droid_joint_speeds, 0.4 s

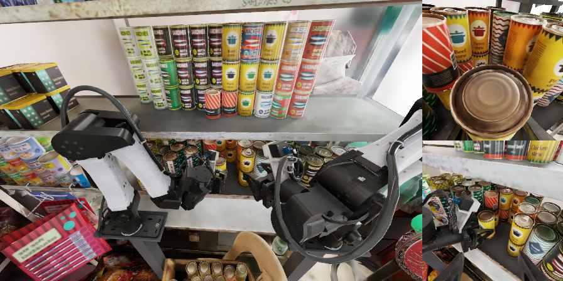R joints 118 57 42 -53 75 68, 65 -81 235, 81 53 -25, 55 -84 0, 60. L joints -79 92 16 54 -49 -21, 187 24 103, 86 -45 -24, -45 -89 7, 53. Camera -245 5 570, 79 8 -60, 8 -100 -4

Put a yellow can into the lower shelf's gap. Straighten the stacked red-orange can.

[0.00, 0.00, 0.00, 0.00, 0.00, 0.00, 0.35, 0.35, 0.50, 0.20, 0.39, 0.37, 0.18, 0.57]
